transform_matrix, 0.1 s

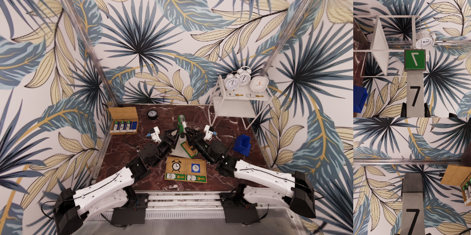R 266 -3 321, 80 61 1, 0 2 -100, 20. L 253 48 319, 78 -62 1, -1 1 100, 58. Camera -94 68 887, 62 -3 -79, -1 -100 3
right matrix: 0.607 0.005 0.795 0.266 -0.795 0.016 0.606 -0.003 -0.010 -1.000 0.013 0.321; gripper: 0.020
left matrix: 0.625 -0.007 0.781 0.253 0.781 0.007 -0.625 0.048 -0.001 1.000 0.010 0.319; gripper: 0.058

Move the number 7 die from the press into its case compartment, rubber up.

right matrix: 0.613 -0.004 0.790 0.265 -0.790 -0.001 0.613 0.000 -0.002 -1.000 -0.004 0.316; gripper: 0.006
left matrix: 0.620 -0.001 0.784 0.253 0.784 -0.001 -0.620 0.047 0.001 1.000 0.000 0.315
